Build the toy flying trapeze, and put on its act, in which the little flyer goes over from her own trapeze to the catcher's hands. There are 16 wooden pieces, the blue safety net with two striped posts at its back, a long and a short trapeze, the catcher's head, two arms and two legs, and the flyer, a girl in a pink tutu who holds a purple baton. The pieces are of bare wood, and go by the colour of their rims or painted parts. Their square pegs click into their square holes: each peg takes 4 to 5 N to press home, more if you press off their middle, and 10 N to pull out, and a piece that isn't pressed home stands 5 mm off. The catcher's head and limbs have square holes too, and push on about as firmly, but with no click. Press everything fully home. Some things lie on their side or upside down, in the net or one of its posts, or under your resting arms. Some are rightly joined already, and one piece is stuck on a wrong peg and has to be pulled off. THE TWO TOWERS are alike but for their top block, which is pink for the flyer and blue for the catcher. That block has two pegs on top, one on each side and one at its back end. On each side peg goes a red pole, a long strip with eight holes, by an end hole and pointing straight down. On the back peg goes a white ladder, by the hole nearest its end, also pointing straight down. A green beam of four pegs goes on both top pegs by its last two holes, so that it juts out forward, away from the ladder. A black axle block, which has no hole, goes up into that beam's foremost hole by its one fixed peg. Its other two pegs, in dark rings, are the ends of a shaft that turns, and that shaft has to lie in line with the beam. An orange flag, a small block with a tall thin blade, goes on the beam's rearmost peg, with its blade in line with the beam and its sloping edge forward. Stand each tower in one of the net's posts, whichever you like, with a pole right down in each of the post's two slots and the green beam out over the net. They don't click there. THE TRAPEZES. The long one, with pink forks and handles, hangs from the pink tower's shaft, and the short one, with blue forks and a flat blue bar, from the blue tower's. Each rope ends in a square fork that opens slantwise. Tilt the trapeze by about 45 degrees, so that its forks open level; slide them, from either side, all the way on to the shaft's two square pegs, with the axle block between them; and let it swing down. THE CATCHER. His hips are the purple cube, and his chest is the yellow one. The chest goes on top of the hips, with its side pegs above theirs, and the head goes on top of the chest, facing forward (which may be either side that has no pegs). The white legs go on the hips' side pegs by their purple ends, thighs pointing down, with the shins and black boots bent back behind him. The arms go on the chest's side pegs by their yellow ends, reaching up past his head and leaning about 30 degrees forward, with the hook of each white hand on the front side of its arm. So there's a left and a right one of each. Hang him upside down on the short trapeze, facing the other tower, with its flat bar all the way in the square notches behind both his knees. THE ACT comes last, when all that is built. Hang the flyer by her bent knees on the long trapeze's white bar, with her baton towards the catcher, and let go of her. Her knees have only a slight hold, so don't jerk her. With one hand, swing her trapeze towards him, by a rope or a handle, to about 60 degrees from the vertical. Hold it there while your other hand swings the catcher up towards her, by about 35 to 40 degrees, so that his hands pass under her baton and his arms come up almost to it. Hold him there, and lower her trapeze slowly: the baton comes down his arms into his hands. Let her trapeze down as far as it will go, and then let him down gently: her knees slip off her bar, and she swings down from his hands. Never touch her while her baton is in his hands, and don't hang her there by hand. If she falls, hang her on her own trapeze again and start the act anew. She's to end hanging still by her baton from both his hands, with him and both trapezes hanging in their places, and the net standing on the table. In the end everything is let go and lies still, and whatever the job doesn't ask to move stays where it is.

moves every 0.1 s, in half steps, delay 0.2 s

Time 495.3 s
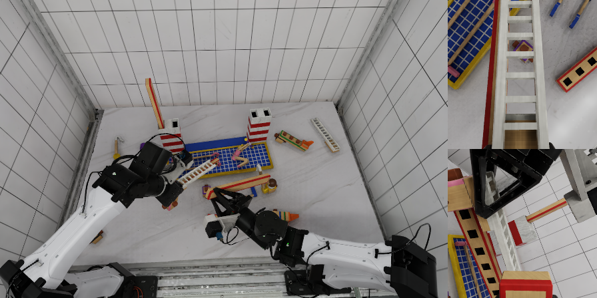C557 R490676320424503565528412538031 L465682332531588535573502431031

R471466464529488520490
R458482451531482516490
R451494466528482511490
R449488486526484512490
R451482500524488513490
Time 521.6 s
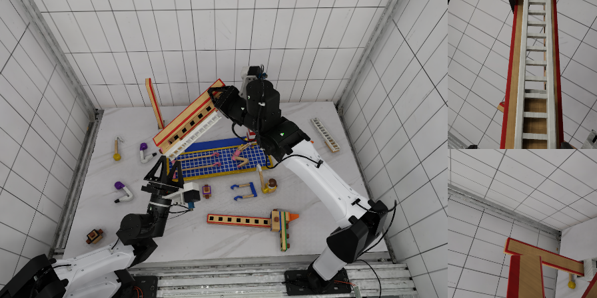C557 R491629379434516573545587521015 L463656340521461590549583525052

R503478493520496487490 L503522501495496510500
R504470491528494481490 L507524503493498511500
R504466484537492475490 L512526504490500511500
R505460478542490472490 L513528506486504508500
R508458471546488472490 L523534514476510503500
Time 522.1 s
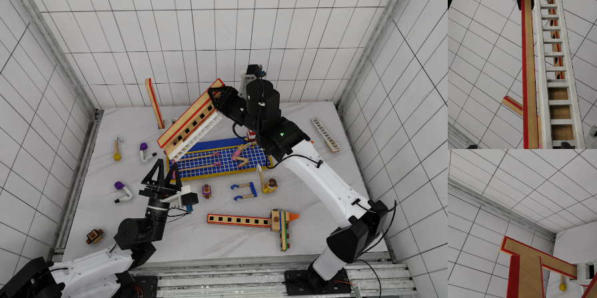C557 R491629379434516573552580529015 L462656339519461590550583526052

R510456463549486473490 L532540522468516498500
R513452457553484475490 L542542531460520492500
R516448453554482477490 L548546532454524490500
R516452450556482477490 L546550528451524488496
R515458448556482477490 L542554526449524486500
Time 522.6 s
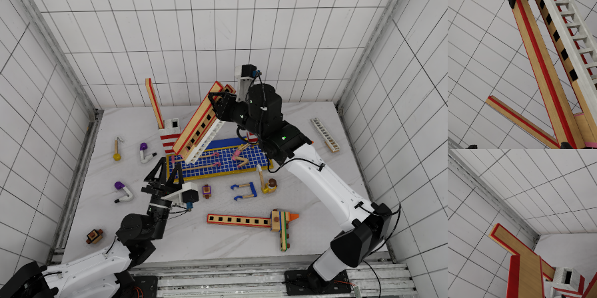C557 R492630375430514570564557552015 L466658342524472593559580509052

R517468447556482477490 L540556523447522486500
R520472448556482477490 L538556519447522486500
R522480444557482479490 L534554514446522484500
R524482443559480481490 L530550510446520484500
R522484444553482484490 L527550507445518482495
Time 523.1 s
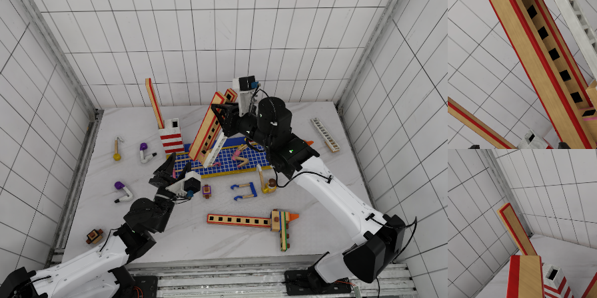C557 R495634366425510565564531570015 L472661346533492594570569482049

R520480448549484489490 L527548502445518482495
R514474458541486494490 L525550499445516482500
R512472467534488498490 L524550497445516482500
R508464479526492500490 L528550499443514483500
R507464481521496504490 L530552503444514485500
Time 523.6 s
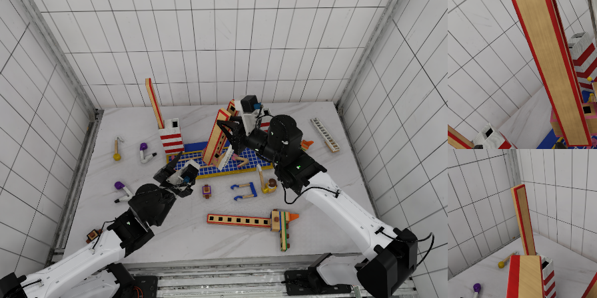C557 R497639360420506560560512579015 L476664347541510591577549459045

R507462484516496504490 L530550507452512490500
R507464484515498505490 L527550509462508495500
R505466485514498503490 L521544508469508500500
R506466487514498503490 L519536507475506501500
R506468487512498504490 L511524507482504502500
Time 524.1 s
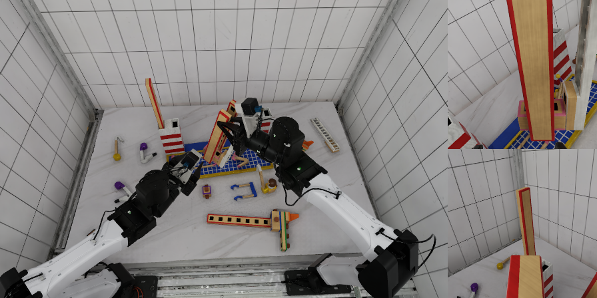C557 R497638360419504559559510580015 L480668349547524585579532448045

R508468486512498504490 L511520507487504501500
R506468487512498504490 L511520510489504505500
R506468487512498504490 L512520512490502506500
R506468487511498503490 L510516508491502505500
R506470487511498503490 L505514504493502504500
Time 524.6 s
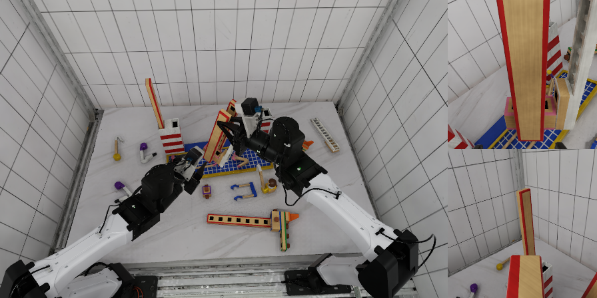C557 R497638360419504559559509580015 L482670351548528583579528445045

R506470487509498504490 L503512501494502506500
R506470487509500504490 L503512501494502506500
R506470487509500504490 L503512501494502506500
R509470488509500504490 L503510501496502505500
R509470488509500504490 L503510501496502505500
R509470488509500504490 L503510501496502505500
R509470488509498504490 L503510501494502506500
R509470488509500504490 L503510501496502505500
R506470487509500504490 L500510500496502505500
R508470486509500504490 L500512500496502505500
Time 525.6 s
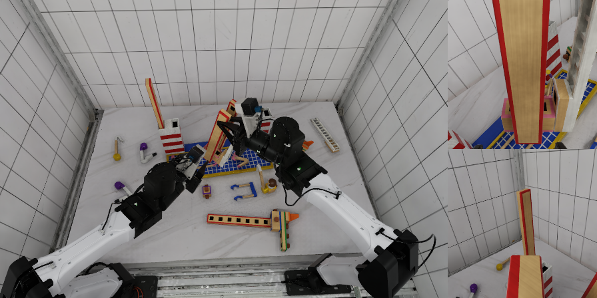C557 R497638360419504559559509580015 L483670352548528583579527445045

R509470488509500504490 L500512500496502505500
R515454479516500507490 L500512500496502505500
R522438470520498509490 L500512500496502505500
R520438471520498509490 L500512500496502505500
R516444476519498507490 L500512500496500505500
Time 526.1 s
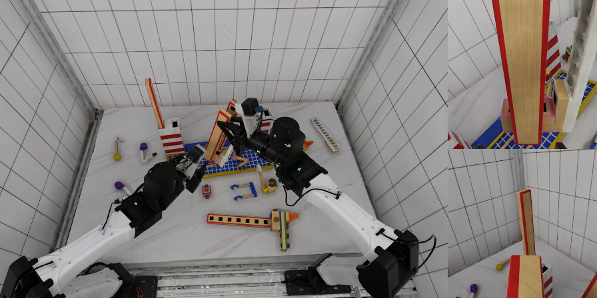C557 R498636358419502559559508581015 L483670352549529583579527444045

R506466487512500504490 L500512500496500505500
R502482496508500502490 L500512500496500505500
R502490499505500501490 L500512500496500505500
R498494501504500500490 L500512500496500505500
R498500504502500499490 L500512500496500505500
R494504506 L499510498496500505500
R495504508 L499508498
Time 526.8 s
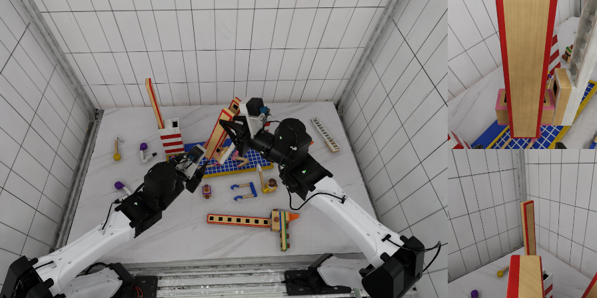C557 R499634358419500558558507581015 L483671352549530582578527444045

R496500505
R498496501
R499492498
R500492500
R500492500
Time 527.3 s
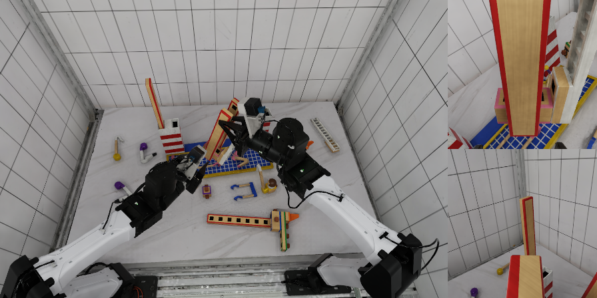C557 R498635358419501558558507581015 L483672352548531582578527444045

R500492500
R499492498
R500492500
R500492500
R500492500
R499492498
R499492498
R500492500
R499496503502500499490 L504504507
R498500504 L508508514
R498500504 L510510520
L508506521502502499500
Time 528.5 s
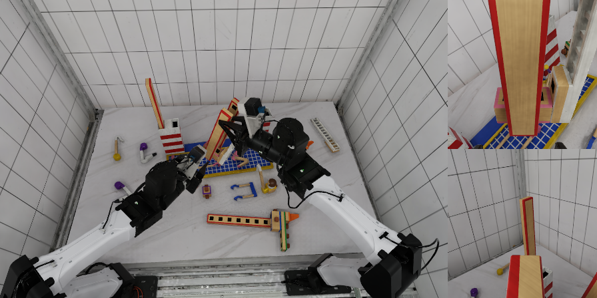C557 R498635359419501558558507581015 L484674352548533581578527443045

R500496500 L508498521504502495500
R500494500 L507492519506502494500
R500494500 L507490515506502494500
R500494500 L507490515506502494500
R500494500 L508492516506502494500
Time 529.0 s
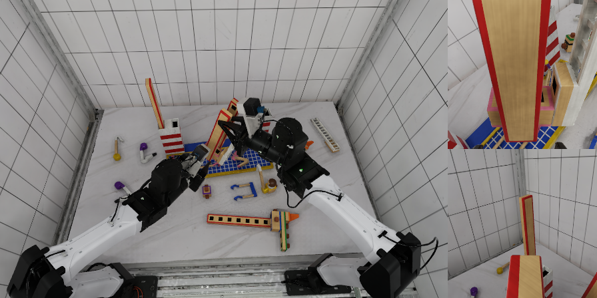C557 R498636359419501558558507581015 L485677355548534581577527443045

R500494500 L507492515504502495500
R500494500 L505490511505502497500
R500494500 L502486508505502497500
R500494500 L501486506505502497500
R500494500 L500488504505500497500
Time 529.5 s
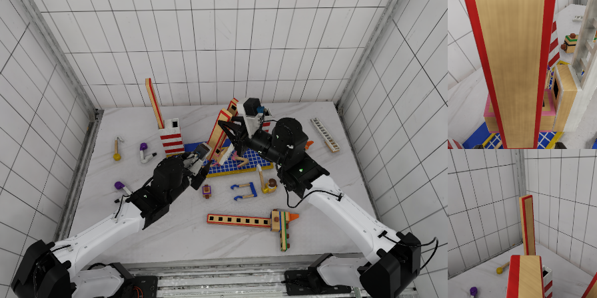C557 R498636359419501558558507581015 L486677357549534580577526442045

R500496500 L500490504
R500494500 L500490504
R500494500 L500492504
R500494500 L500492504
R500494500 L499492505
R500494500 L499492505
R500494500 L500492504
R500494500 L500492504
R500494500 L500492504
R500494500 L499492505
R500494500 L500486507507500496500
R502496499 L498484508507500493500
R502496499 L498486508507500496500
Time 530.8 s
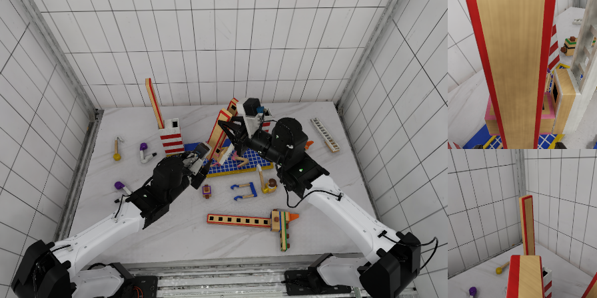C557 R498636359419501558558506581015 L486676357549532581577526442045

L497492507
L500502500500500500500
L501508497498502501500
L499508498
L499508498
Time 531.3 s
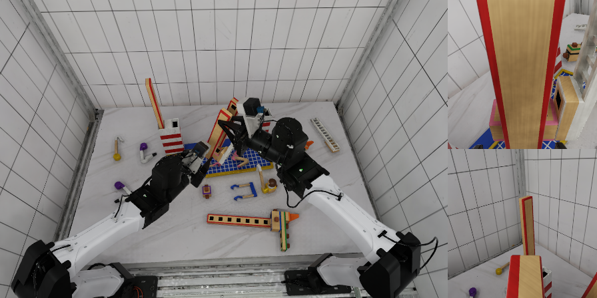C557 R498635359419501558558506581015 L486675358550530581578526443045

L499508498
L499508498
L499508498
L499508498
L497508499
L497508499
L497508499
L497508499
L497508499
L497508499
L499508498
L499506498
L499510498497498502500
L498514497
L498514497
L498512497
L499508498
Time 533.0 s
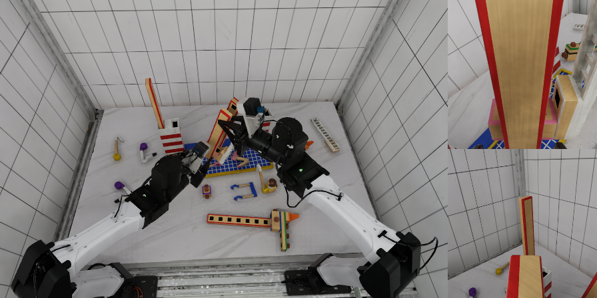C557 R498635359419501558558506581015 L486675358550531581577526442045

L499504498498500501500
L499502498
L500502500
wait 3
L502502503
L504504507
L507504512
L509500515
L510492517
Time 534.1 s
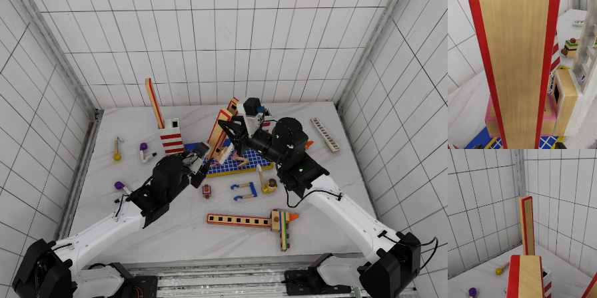C557 R498635359419501558558506581015 L486678358549534580577526442045

L511484519507500496500
L509474515509500495500
L512472516507500493500
L513472518507500493500
L513472518507500493500
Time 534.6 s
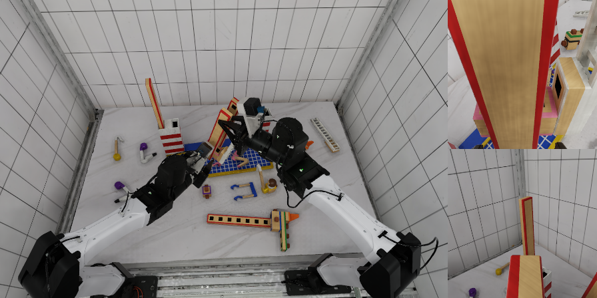C557 R498635359419501558558506581015 L487681360549536580577526441045

L510476517507500493500
L509476515507500493500
L508474514507500493500
L509472511507500493500
L508470509507500493500
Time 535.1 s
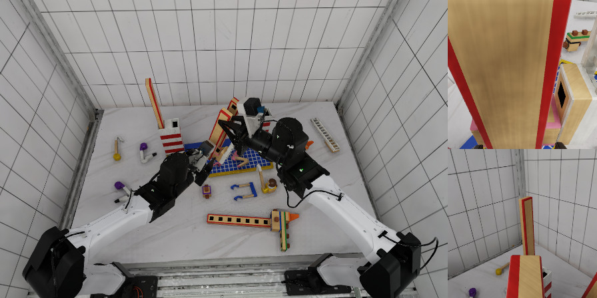C557 R498635359419501558558506581015 L488681362549536580577526441045

L507470507507500493500
L507472507507500493500
L507472507507500493500
L506474506507500493500
L506474506506500494500
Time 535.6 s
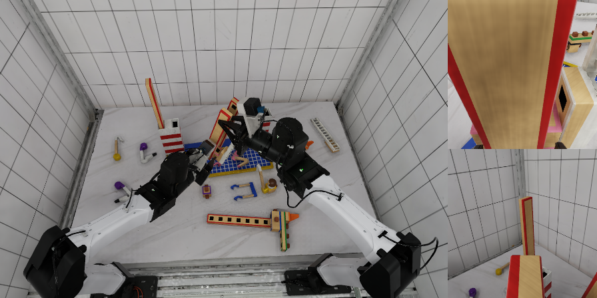C557 R498635359419501558558506581015 L488681362549535580577526442045

L504476507506500494500
L506476506507500496500
L506476506506500494500
L504476507506500494500
L504476507506500494500
L504476507507500496500
L506476506507500496500
L506476506507500496500
L506476506506500494500
L508462509509500492500
L512448512513498490500
L512450512513498490500
L509458511511500491500
L508476505506500494500
